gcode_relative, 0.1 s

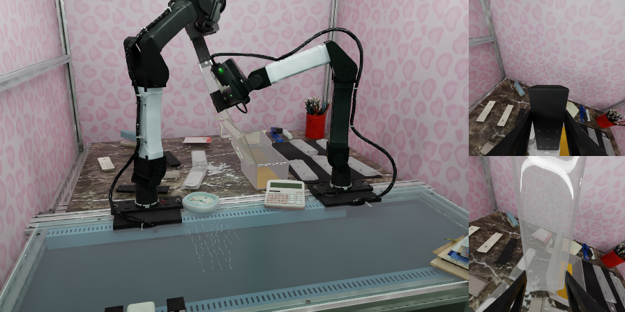R 275 30 262, 94 12 -32, 22 -93 30, 53. L 340 105 489, 95 13 -27, 20 -95 25, 44. Camera -1050 275 520, 92 -20 -32, -21 -98 0

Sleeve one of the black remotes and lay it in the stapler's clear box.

T1 G91 G1 X0.0 Y0.0 Z0.0 A0.0 B0.0 C0.0 S12.5
T2 G91 G1 X3.0 Y-0.1 Z-1.0 A-0.5 B0.6 C0.0 S0.0
